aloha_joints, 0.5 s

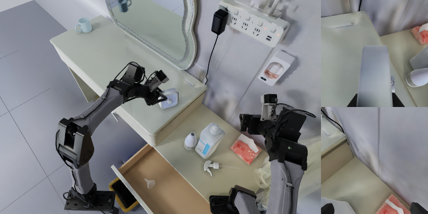R joints -20 52 64 -49 -16 -10, 275 -350 299, 81 3 -58, 1 -100 -3, 92. L joints -26 108 98 -35 36 22, 410 4 238, 26 -77 -58, -91 -39 12, 33. Camera -117 -2 932, 56 2 -83, 3 -100 0
[-0.453, 1.886, 1.713, -0.608, 0.630, 0.377, 0.36, -0.341, 0.899, 1.118, -0.862, -0.288, -0.179, 1.00]

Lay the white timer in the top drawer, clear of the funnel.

[-0.453, 1.843, 1.815, -0.760, 0.635, 0.381, 0.21, -0.341, 0.899, 1.118, -0.862, -0.288, -0.179, 1.00]
